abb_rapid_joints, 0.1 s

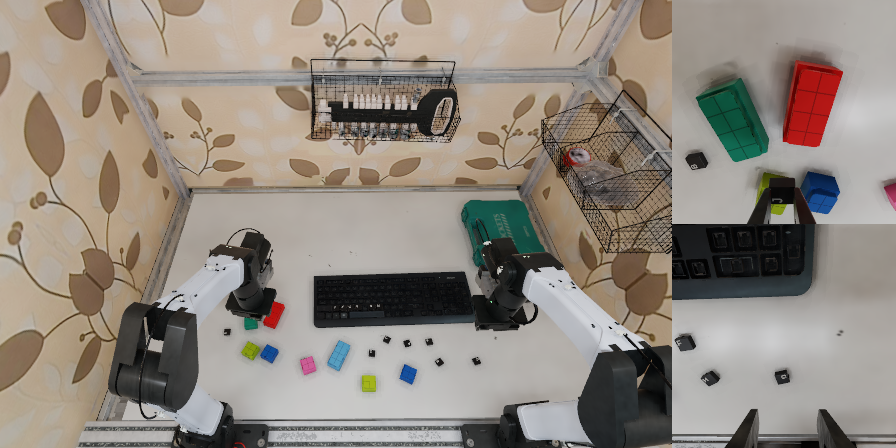R joints 6 80 57 -67 0 7, 220 -284 103, -1 1 -100, -1 -100 -1, 36. L joints -11 91 60 -58 0 -2, 262 252 76, 1 0 -100, -17 -99 0, 14. Camera -123 52 905, 63 1 -78, 0 -100 -1
T_ROB_R: MoveAbsJ [6.0,79.7,56.7,-67.2,0.4,6.6], vmax, fine, tool0;
T_ROB_R: g_MoveTo 35.8;
T_ROB_L: MoveAbsJ [-11.4,90.6,59.7,-58.2,0.1,-2.0], vmax, fine, tool0;
T_ROB_L: g_MoveTo 13.9;

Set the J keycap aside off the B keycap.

T_ROB_R: g_MoveTo 36.4;
T_ROB_L: MoveAbsJ [-19.1,96.0,61.6,-56.3,0.0,-7.7], vmax, fine, tool0;
T_ROB_L: g_MoveTo 0.0;
